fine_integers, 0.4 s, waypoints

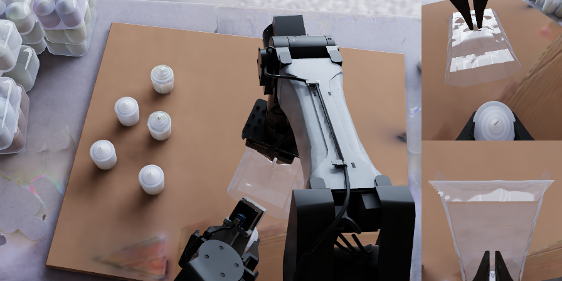R 390 -93 76, -2 0 -100, -30 -95 1, 8. L 266 -53 46, 71 -40 -58, -49 -87 0, 36. Camera 54 -27 806, 43 5 -90, 11 -99 0
39025,-9347,7605,30981,-4831,-345,785,26553,-5296,4584,25209,-6659,12964,3616

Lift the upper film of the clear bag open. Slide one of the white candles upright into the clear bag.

39064,-9423,8093,31019,-4789,-167,0,27381,-6784,5775,25055,-6183,13532,3006
